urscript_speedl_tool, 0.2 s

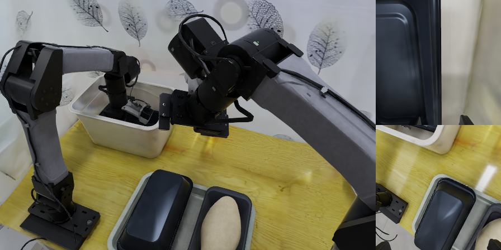R -8 372 369, -35 86 37, 94 33 13, 91. L -224 605 613, -3 100 -6, -29 -7 -95, 35. Camera 692, 0 70 71, 100 0 0

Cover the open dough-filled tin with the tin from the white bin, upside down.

speedl(in_tool([0.000, 0.000, 0.000, 0.00, 0.00, 0.00]), a=5) # right
rq_move(0) # right
speedl(in_tool([-0.004, 0.000, 0.077, 0.02, 0.00, 0.00]), a=5) # left
rq_move(154) # left
